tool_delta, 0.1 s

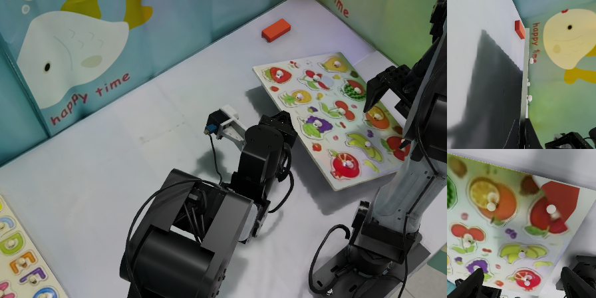R 282 740 496, -29 96 -7, 61 12 -78, 84. L 107 763 524, 36 26 90, 23 -96 19, 7. Camera 827, 0 86 52, 100 0 0

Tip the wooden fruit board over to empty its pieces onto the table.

R505498500496503491494 L500500500500500500498
